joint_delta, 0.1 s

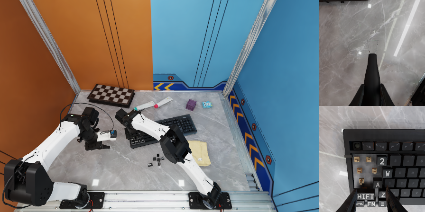R joints 52 139 125 -66 7 35, 331 82 44, 18 4 -98, 26 -96 1, 44. L joints -9 78 63 -69 6 66, 230 248 126, 3 -11 -99, -97 -24 0, 23. Camera -124 -59 885, 64 0 -77, 0 -100 0

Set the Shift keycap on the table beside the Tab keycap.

R513499518485511520501 L501500500500500501477
